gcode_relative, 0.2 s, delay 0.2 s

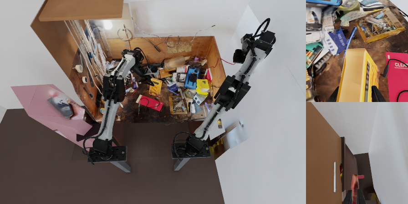R 452 -523 231, 64 2 -77, -11 -99 -12, 7. L 418 -46 88, -29 -71 -65, -93 36 2, 39. Camera -193 -33 889, 50 0 -87, -4 -100 -2

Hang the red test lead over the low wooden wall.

T1 G91 G1 X-0.2 Y2.3 Z-8.4 A0.6 B1.5 C0.2 S0.0
T2 G91 G1 X0.0 Y0.0 Z0.0 A0.0 B0.0 C0.0 S32.3
